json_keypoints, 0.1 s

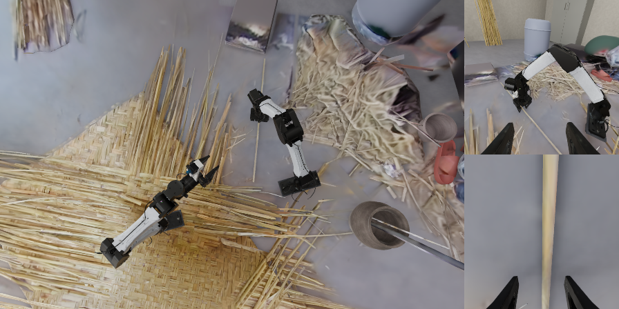R 417 -279 18, -1 0 -100, -37 -93 1, 50. L 175 31 437, 44 -89 -9, -89 -45 10, 54. Camera 2 -7 1480, 17 -5 -98, -27 -96 0
{"right": {"points": [417.9, -278.4, 138.5, 429.8, -246.3, 18.2, 404.0, -311.3, 18.7]}, "left": {"points": [122.6, 138.0, 447.8, 142.3, 14.1, 440.5, 208.4, 47.4, 432.6]}}

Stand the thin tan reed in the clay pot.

{"right": {"points": [416.0, -280.3, 125.5, 427.8, -248.4, 5.2, 401.8, -313.2, 5.7]}, "left": {"points": [122.5, 138.0, 447.5, 142.0, 14.1, 440.2, 208.1, 47.3, 432.4]}}
